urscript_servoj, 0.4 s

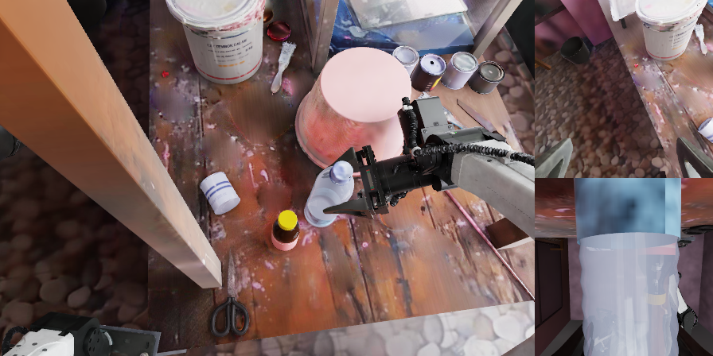R joints 18 108 69 -42 -68 99, 287 -56 130, -22 90 -37, -97 -25 -2, 59. L joints -1 62 75 -54 -6 15, 307 323 308, 75 9 -65, -10 -96 -26, 93. Camera 51 18 718, 39 5 -92, 12 -99 0
servoj([0.3073, 1.8765, 1.2013, -0.7331, -1.1825, 1.7230]) # right
rq_move(95) # right
servoj([-0.0161, 1.0902, 1.3155, -0.9374, -0.1026, 0.2548]) # left
rq_move(2) # left

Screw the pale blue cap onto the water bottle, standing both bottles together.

servoj([0.3050, 1.8810, 1.2018, -0.7740, -1.1833, 1.7201]) # right
rq_move(203) # right
rq_move(1) # left
